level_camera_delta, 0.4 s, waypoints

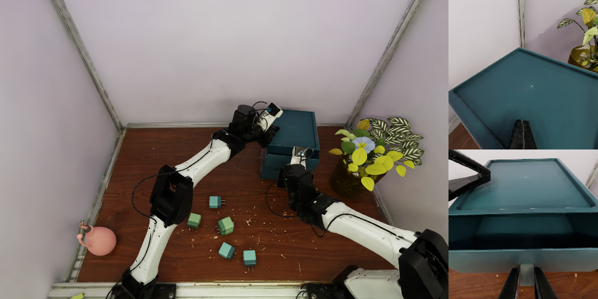R 233 698 488, 14 40 91, 99 1 -16, 14. L 188 650 624, 82 32 48, 50 3 -87, 0. Camera 893, 0 78 63, 100 0 0

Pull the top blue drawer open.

R493502436475499502486 L497530498493500506500
